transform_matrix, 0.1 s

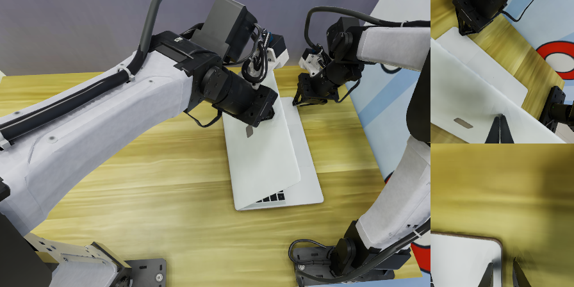R 403 -227 18, 16 24 -96, 3 -97 -24, 17. L 264 -82 186, 8 -71 -70, -72 -53 45, 0. Camera 7 48 590, 44 -6 -90, -7 -100 3
right matrix: 0.986 0.034 0.161 0.403 -0.006 -0.971 0.240 -0.227 0.165 -0.237 -0.957 0.018; gripper: 0.017
left matrix: 0.694 -0.716 0.079 0.264 -0.467 -0.530 -0.708 -0.082 0.548 0.454 -0.702 0.186; gripper: 0.000

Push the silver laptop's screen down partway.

right matrix: 0.989 0.033 0.145 0.397 -0.001 -0.972 0.234 -0.228 0.149 -0.231 -0.961 0.013
left matrix: 0.707 -0.699 0.109 0.272 -0.446 -0.560 -0.699 -0.089 0.549 0.446 -0.707 0.188
